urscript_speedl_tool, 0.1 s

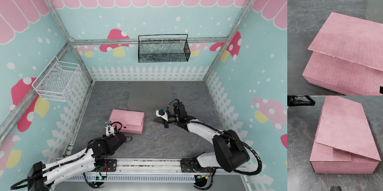R 70 749 341, -92 39 8, 9 1 100, 0. L -211 782 289, -14 56 82, 98 -2 17, 0. Camera 881, -1 80 59, 100 1 0

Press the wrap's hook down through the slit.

speedl(in_tool([-0.004, -0.006, 0.000, 0.00, 0.00, 0.00]), a=5) # right
rq_move(255) # right
speedl(in_tool([0.000, 0.000, 0.000, 0.00, 0.00, 0.00]), a=5) # left
rq_move(255) # left
